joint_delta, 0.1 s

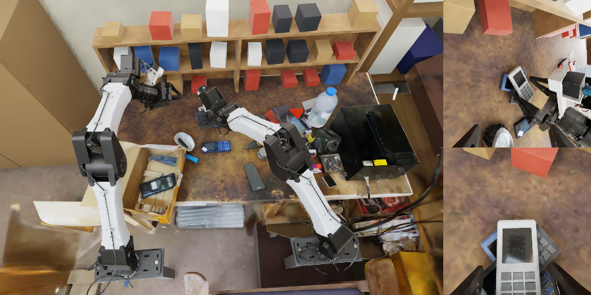R joints 35 145 118 -25 8 10, 528 35 41, 58 24 -78, 38 -92 -1, 72. L joints -5 135 124 -55 39 -9, 533 160 151, 28 -65 -71, -19 -76 62, 74. Camera -86 19 914, 47 -3 -88, -7 -100 -1

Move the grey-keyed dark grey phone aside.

R500503502503503503501 L500500500500500500499
